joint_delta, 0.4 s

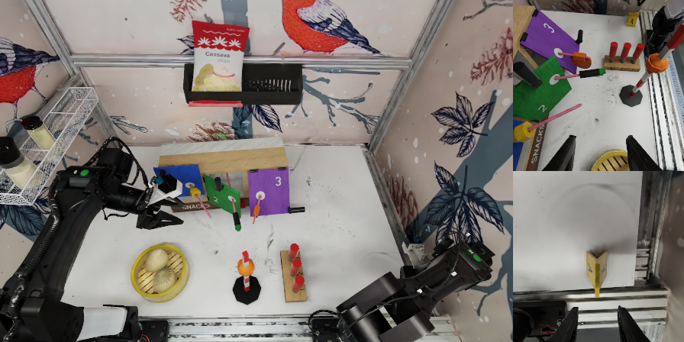R joints -65 66 51 -69 -7 -62, 100 -470 121, 14 -3 -99, -4 -100 3, 35. L joints -4 77 81 -81 52 75, 232 155 286, 8 -78 -62, -99 -11 1, 45. Camera -116 -31 883, 63 -2 -77, -1 -100 2

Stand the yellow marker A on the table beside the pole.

R489514478526479485499 L500500500500500500501
